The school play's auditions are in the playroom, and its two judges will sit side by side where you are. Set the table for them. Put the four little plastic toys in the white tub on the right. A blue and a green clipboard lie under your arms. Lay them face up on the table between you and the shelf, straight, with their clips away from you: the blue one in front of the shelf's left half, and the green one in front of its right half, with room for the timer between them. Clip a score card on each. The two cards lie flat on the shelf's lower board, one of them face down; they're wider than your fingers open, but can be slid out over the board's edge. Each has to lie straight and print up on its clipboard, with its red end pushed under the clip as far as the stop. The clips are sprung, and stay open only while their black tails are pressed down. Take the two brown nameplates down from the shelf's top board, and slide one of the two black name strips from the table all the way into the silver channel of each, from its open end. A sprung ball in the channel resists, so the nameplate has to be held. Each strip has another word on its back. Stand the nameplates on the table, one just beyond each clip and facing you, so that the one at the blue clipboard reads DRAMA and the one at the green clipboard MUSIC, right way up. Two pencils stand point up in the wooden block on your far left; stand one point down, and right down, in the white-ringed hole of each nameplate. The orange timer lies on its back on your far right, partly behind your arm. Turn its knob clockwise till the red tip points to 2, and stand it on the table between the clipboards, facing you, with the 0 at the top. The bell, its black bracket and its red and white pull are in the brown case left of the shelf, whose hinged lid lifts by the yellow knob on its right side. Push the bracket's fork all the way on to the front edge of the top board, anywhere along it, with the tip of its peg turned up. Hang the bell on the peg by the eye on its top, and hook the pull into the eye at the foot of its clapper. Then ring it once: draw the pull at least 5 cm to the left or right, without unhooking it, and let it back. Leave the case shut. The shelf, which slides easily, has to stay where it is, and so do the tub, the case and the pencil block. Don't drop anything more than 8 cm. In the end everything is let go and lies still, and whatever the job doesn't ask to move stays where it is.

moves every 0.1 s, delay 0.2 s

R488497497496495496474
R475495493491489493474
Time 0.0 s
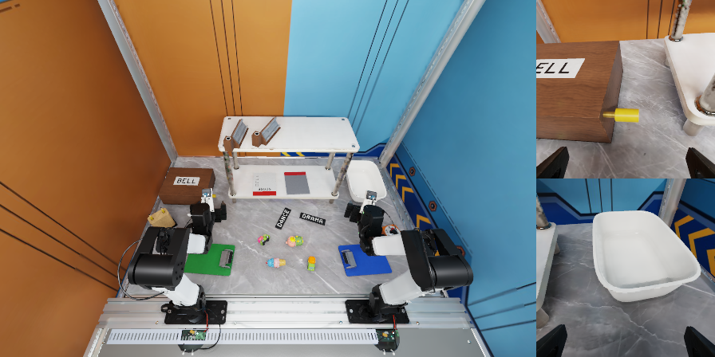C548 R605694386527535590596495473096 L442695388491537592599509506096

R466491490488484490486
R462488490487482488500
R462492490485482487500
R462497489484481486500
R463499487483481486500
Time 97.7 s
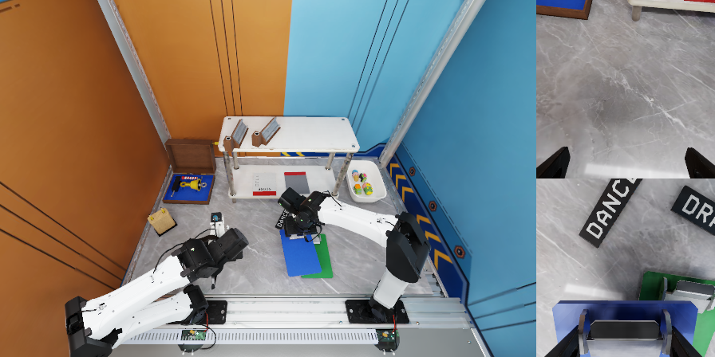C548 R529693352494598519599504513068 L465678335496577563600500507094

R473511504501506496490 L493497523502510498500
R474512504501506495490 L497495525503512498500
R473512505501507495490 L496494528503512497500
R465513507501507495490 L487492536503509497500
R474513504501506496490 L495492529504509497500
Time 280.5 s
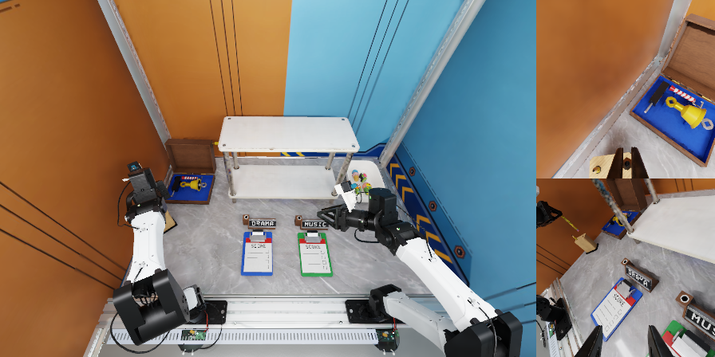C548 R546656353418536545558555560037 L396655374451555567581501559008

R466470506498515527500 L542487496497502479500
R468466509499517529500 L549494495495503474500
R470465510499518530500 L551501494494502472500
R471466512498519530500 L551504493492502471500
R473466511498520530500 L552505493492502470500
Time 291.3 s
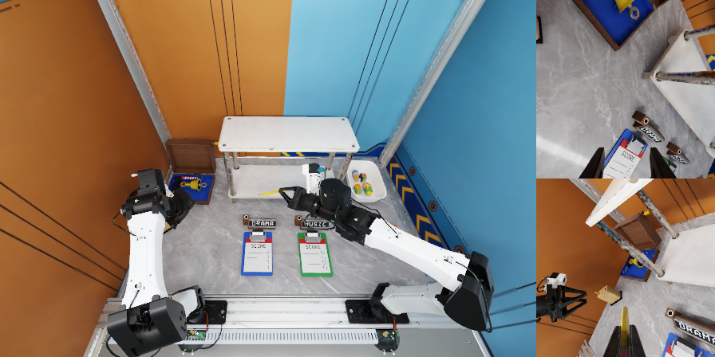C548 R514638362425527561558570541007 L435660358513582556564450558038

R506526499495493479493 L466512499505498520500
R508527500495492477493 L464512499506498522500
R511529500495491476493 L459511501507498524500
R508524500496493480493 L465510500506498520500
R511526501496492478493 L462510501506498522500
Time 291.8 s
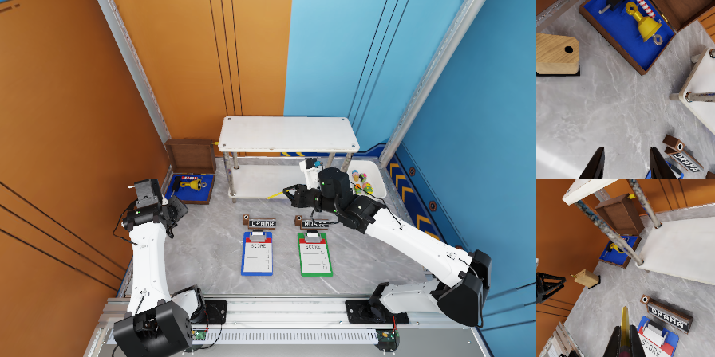C548 R517642364430545556571556543007 L424666357494580560573463557038

R513529501495491476493 L459509502508498524500
R510524502496493480493 L466507501507498521500
R514527503495493479493 L463506501507498523500
R517530502495492476493 L459504503508498525500
R514524503496493480493 L465503502507498521500
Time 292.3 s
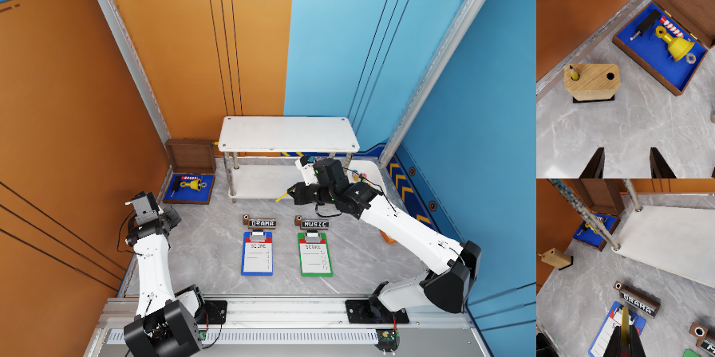C548 R521649366441563550580538547007 L411674356474573563579479557038

R518527505496493479493 L462504501507498523500
R521530506495493476493 L459502503509498526500
R518525506496494480493 L465501501508498522500
R521528508496494478493 L477495502506498516500
R523530506495494478493 L486486506506500511500
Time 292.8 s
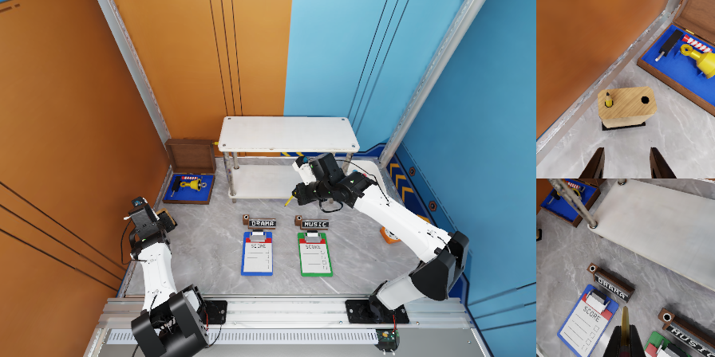C548 R526654370452575546583522551007 L399681355458564565581494558038

R521526506496494480493 L491489504504499507500
R518527504496495483493 L494495501502499504500
R514526501496495486493 L495498500501499503500
R511524501496496489493 L496500499
R509523500496497491493 L497502499
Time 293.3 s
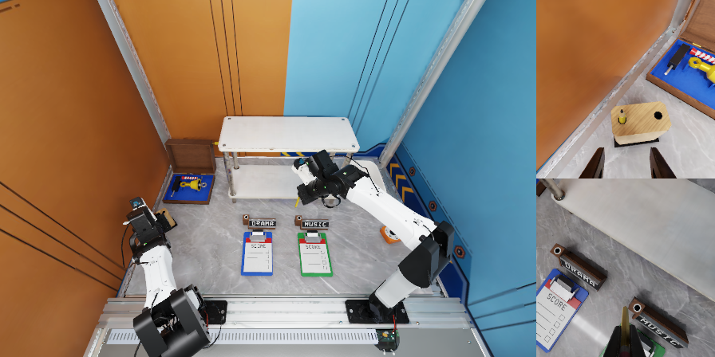C548 R533662374467584542583505555007 L396679356452556568582499558038

R507522498496498493493 L499503498
R505522497496499495493 L500502499
R504524496495499496493
R503524497496499496493
R502523498497499497493
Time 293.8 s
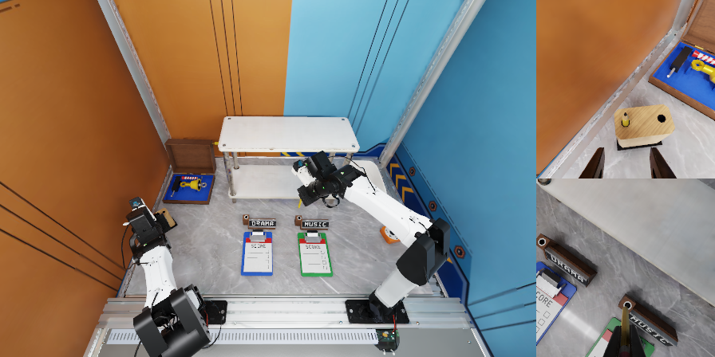C548 R535665375471586542582500557007 L395679356451555568581501558038

R502521498497499497493
R502517498497499498493
R501513498497499498493
R501512498497499498493
R501512496497499498493
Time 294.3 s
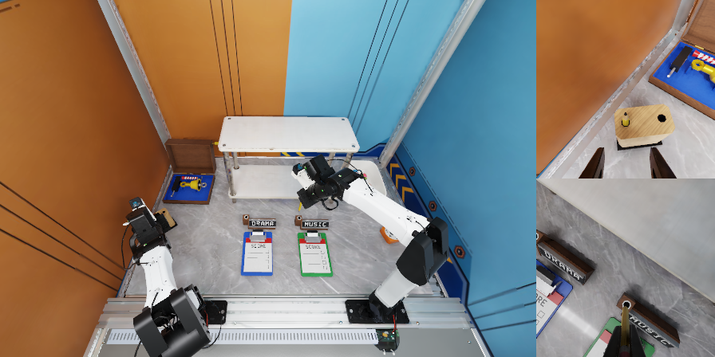C548 R535669375472587541582500557007 L395679356451555568581501558038

R501513496497499498493
R501512496497499498493
R501508497497499498493
R500504499
R500502499
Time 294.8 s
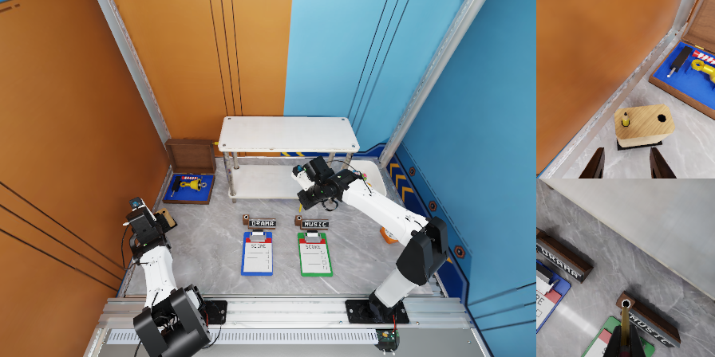C548 R536671375473588540582499557007 L395679356451555568581501558038

hold
R500498499
R500498499
R500497500
R500497501
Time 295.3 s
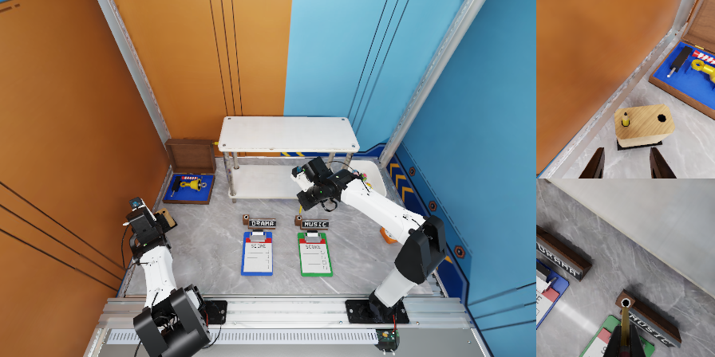C548 R536673374474589538582499558007 L395679356451555568581501558038

R499497501
R499497501
R499498501
hold
hold
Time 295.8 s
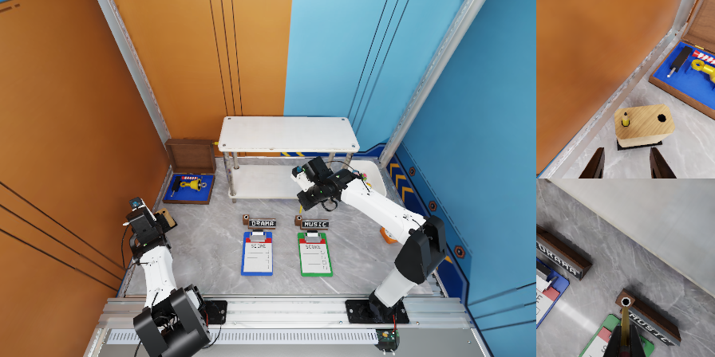C548 R536672374474589538582499558007 L395679356451555568581501558038

hold
hold
hold
R500504500 L495503506500500500488
R500507500 L490506511500500500488
R499509500 L486509517501500500493
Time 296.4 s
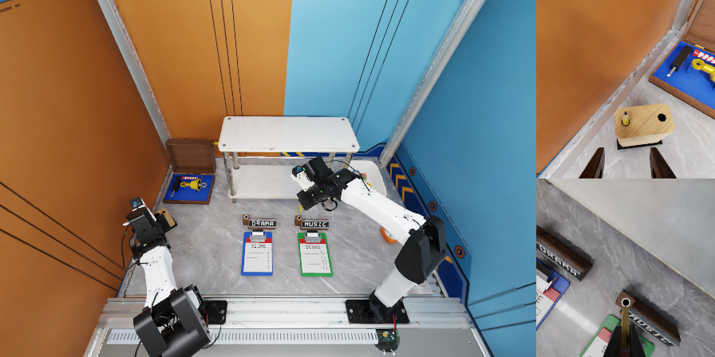C548 R536672375474589538582499558007 L395679356451555567581501558033

R499511500 L485504520
R500512499 L487495518504500503500
R500512499 L488490518505500503500
R500511499 L488488517506500504500
R500510499 L488489517506500504500
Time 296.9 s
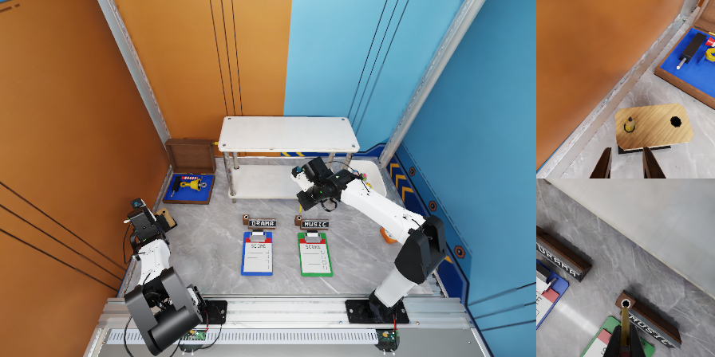C548 R536673375474588539582499558007 L392687359452560564581501559026

R500510499 L488488517506501504500
R500510499 L489488515505501504500
R500511499 L491490514505501503500
R500511498 L492491515505501503500
R500511498 L493490514505501503500
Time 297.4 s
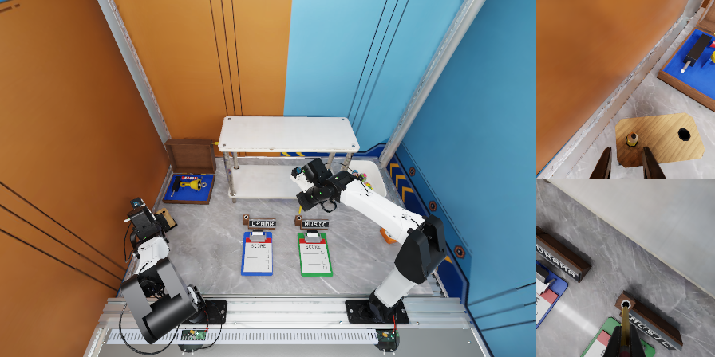C548 R536674375474588539582499558007 L389689361452559564580501560026

R500509499 L494490512504501503500
R500507499 L496490510504501502500
R500507499 L497490509503501502500
R500507498 L497490509503501502500
R501506498 L497490508503501502500
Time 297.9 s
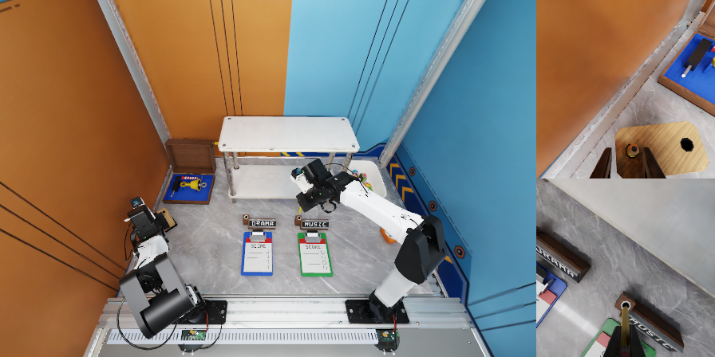C548 R536675375474588539582499558007 L388689362451558565580501560026

R500503499 L497490508503501502500
L497491506503501502500
L499494505
L500497502
hold
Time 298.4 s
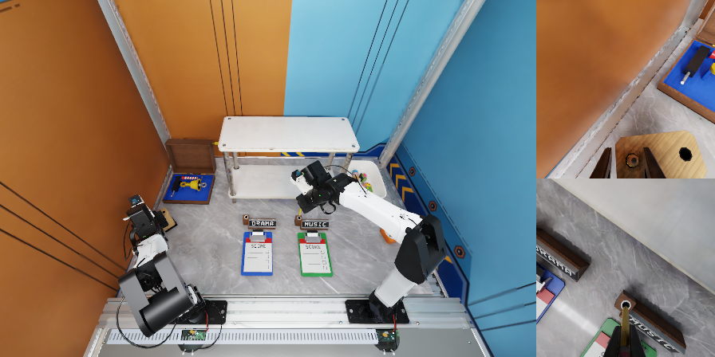C548 R536677375474589538582499558007 L387687364450555567580501560026

hold
hold
hold
hold
R501502500
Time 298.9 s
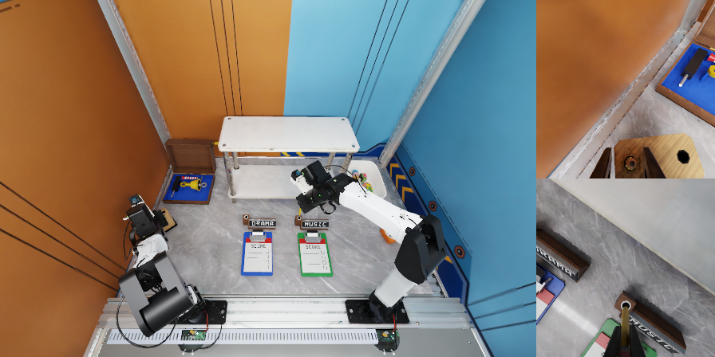C548 R536677375474589538582499558007 L387686364450555567581500559026

R501504500
R500505500
R500505500
R499504501
R499505500
R499505500
R500505501
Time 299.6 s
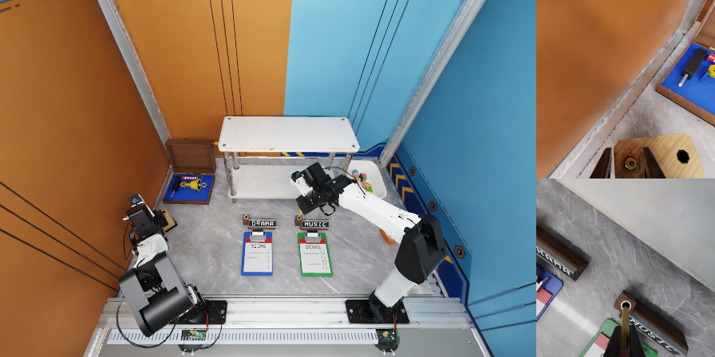C548 R536679374474589538582499558007 L387686364450555567581500559026

R500505501
R499504501
R499505501
R499505501
R499506501
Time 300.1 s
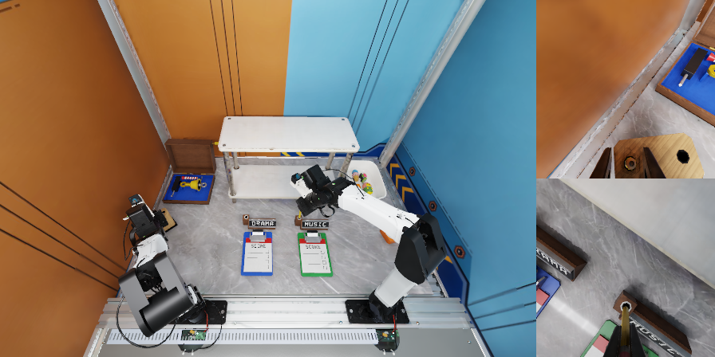C548 R536681374474589538582499558007 L387686364450555567581500559026

R499507501
R499507501
R499508502
R499508502
R499509502
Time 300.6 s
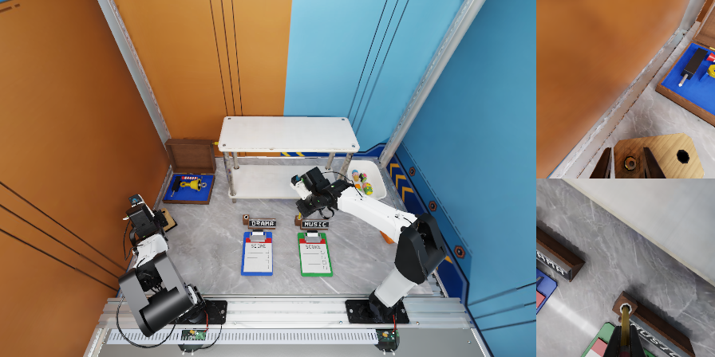C548 R536684374474589538582499557007 L387686364450555567581500559026

R499509501
R499510501
R499508501
R499506502
R499504502
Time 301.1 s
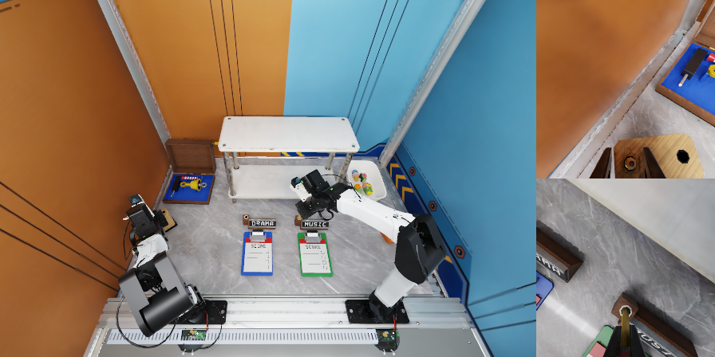C548 R536687374474589538582499557007 L387686364450555567581500559026

R499504501
R499504501
R499504501
R499503501
R499502501
hold
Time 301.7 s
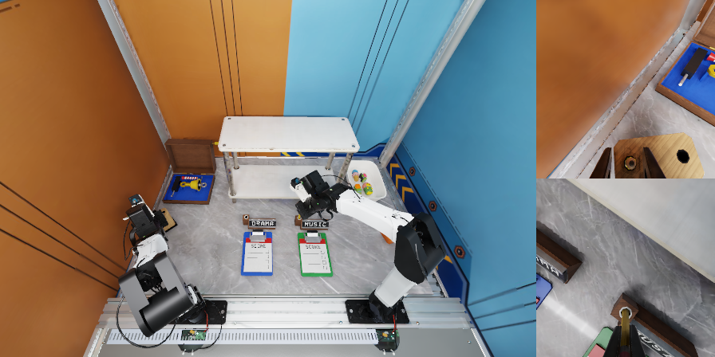C548 R536687374474589539582499557007 L387687364451555567581500559026

hold
hold
R500499501501500501537 L500500500500500500495
R500499501501500501537 L500500500500500500495
R500499500500500500526 L500500500500500500495
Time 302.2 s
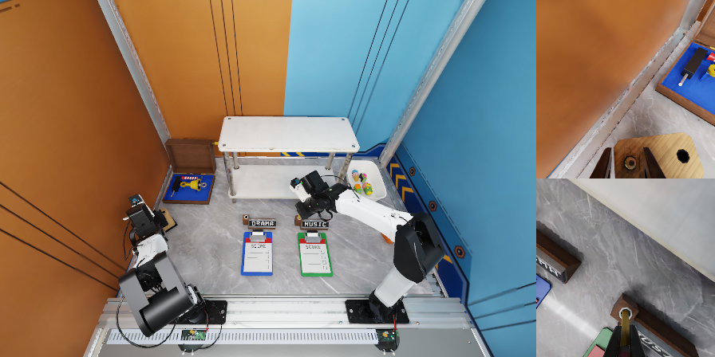C548 R536688374474589538582499557012 L387687364451555567581500559025

L500500500500500500495
R501499498 L500500500500500500495
R501499499 L500500500500500500495
L500500500500500500495
L500500500500500500495
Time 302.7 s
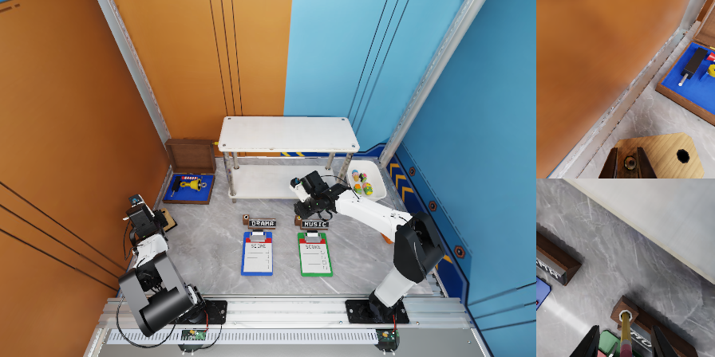C548 R536688375474588539582499557043 L387687364451555567581500559016

L500500500500500500495
L499500500500499500495
R500498501 L499500500500499500495
R499497501 L499500500500499500495
R499498501 L498500499500499500495
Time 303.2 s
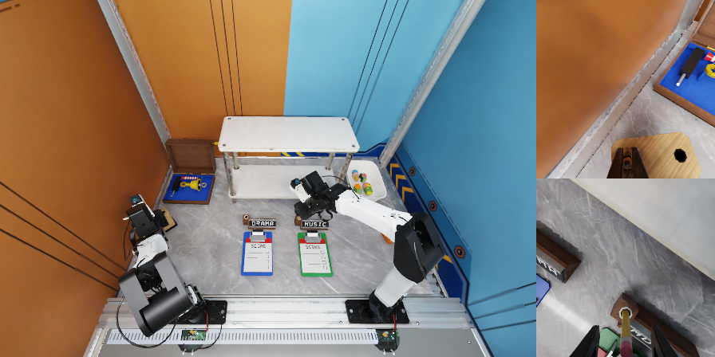C548 R536688374474589538582499557043 L388687365452555568581500558007

R499498501 L498500499500499500495
L499490499500499500509
L500481500
L500472500
L500467499
